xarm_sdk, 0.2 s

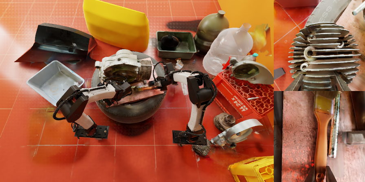R 341 -84 238, 1 60 -80, 94 26 21, 17. L 221 231 283, 32 47 -83, 82 -57 -1, 47. Camera -177 8 1176, 46 3 -89, 7 -100 0
right.set_servo_cartesian([341.2, -83.5, 238.3, 165.2, -34.0, 114.0])
right.set_gripper_position(154)
left.set_servo_cartesian([220.6, 230.6, 283.3, -179.5, -34.2, 54.9])
left.set_gripper_position(427)

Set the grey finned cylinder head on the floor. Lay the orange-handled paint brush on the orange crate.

right.set_servo_cartesian([339.9, -84.4, 242.4, 165.2, -34.0, 114.0])
right.set_gripper_position(0)
left.set_servo_cartesian([219.9, 231.0, 294.1, -179.9, -34.0, 55.0])
left.set_gripper_position(31)
